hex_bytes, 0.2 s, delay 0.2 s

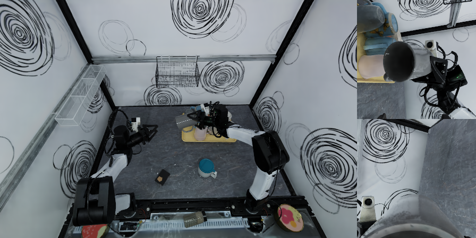R 76 665 566, -91 22 35, 29 94 17, 79. L -125 639 470, 78 10 62, 19 -98 -9, 44. Camera 875, 0 76 65, 100 0 0

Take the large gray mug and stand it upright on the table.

79F88A7B785284791D9CF7F47DB88E7AB7C86ED87E
